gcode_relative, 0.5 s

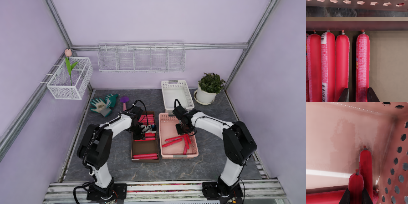R 320 -138 40, 20 -7 -98, 16 -98 11, 16. L 291 118 35, 0 -35 -93, -100 -5 1, 25. Camera -113 67 870, 64 -1 -77, -2 -100 0

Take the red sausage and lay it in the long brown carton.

T1 G91 G1 X-6.1 Y16.3 Z67.6 A14.6 B-2.7 C-9.3 S9.4
T2 G91 G1 X-8.8 Y-34.2 Z47.0 A-8.7 B11.4 C12.0 S31.6
